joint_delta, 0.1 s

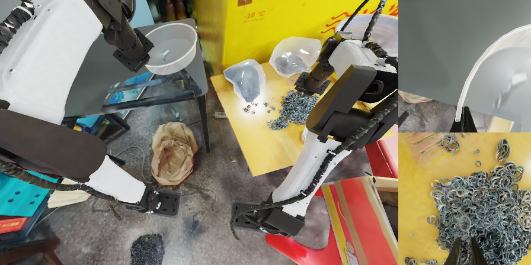R joints -20 139 125 -61 3 12, 499 -390 60, 22 -13 -97, -53 -85 -1, 13. L joints -1 102 112 -69 -14 -52, 431 235 278, 50 24 -83, 74 -61 27, 3. Camera 44 -36 548, 43 15 -89, 12 -99 -11

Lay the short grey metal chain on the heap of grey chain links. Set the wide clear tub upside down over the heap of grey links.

R498490460532501498496 L500500500500500500498
